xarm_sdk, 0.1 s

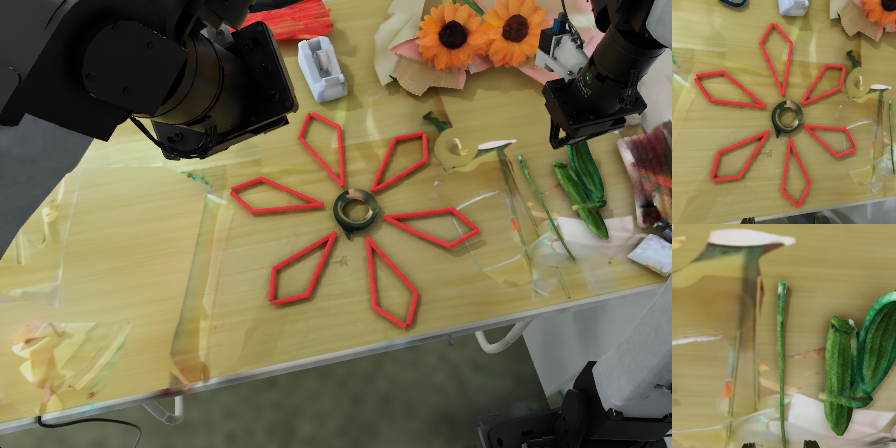R 342 -400 121, 3 0 -100, 5 -100 0, 22. L 304 -11 324, 45 -31 -84, 0 -94 35, 27. Camera -4 1 703, 44 -13 -89, -23 -97 3
right.set_servo_cartesian([341.9, -400.5, 121.1, 179.7, -1.8, 3.1])
right.set_gripper_position(204)
left.set_servo_cartesian([303.6, -10.7, 323.6, 157.6, -24.6, 10.1])
left.set_gripper_position(251)

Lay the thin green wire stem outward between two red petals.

right.set_servo_cartesian([326.7, -395.9, 79.9, 180.5, 0.2, 3.0])
right.set_gripper_position(199)
left.set_servo_cartesian([303.4, -12.0, 320.6, 158.0, -24.2, 9.9])
left.set_gripper_position(258)
